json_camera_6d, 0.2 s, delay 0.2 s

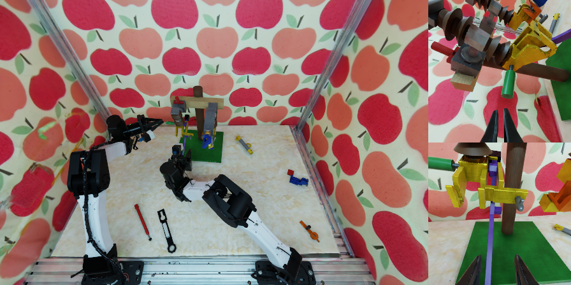R -138 43 853, 17 -71 68, 99 10 -14, 39. L -258 -99 846, 92 -33 19, 13 75 64, 8. Camera 798, 0 -65 -76
{"right": {"position": [-0.138, 0.043, 0.853], "rotation": [-0.034, -0.693, -0.720, 0.985, 0.098, -0.142], "gripper": 0.039}, "left": {"position": [-0.258, -0.099, 0.846], "rotation": [0.360, 0.568, -0.740, 0.135, 0.753, 0.644], "gripper": 0.008}}

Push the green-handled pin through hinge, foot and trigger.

{"right": {"position": [-0.138, 0.043, 0.853], "rotation": [-0.033, -0.692, -0.721, 0.985, 0.098, -0.140], "gripper": 0.040}, "left": {"position": [-0.258, -0.097, 0.849], "rotation": [0.360, 0.565, -0.742, 0.136, 0.755, 0.641], "gripper": 0.008}}
